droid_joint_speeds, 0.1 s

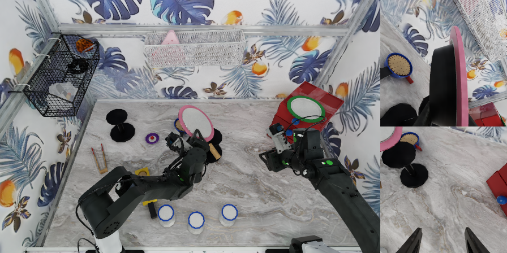R joints 8 63 52 -36 -12 -12, 309 -229 186, 64 29 -71, 41 -91 0, 55. L joints -49 102 50 45 -46 -61, 392 31 192, 99 -6 -9, 4 -57 82, 31. Camera -116 58 874, 62 -1 -78, -1 -100 1

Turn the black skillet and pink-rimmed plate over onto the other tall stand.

[0.00, 0.00, 0.00, 0.00, 0.00, 0.00, 0.40, 0.15, -0.09, -0.01, -0.06, -0.03, 0.67, 1.00]
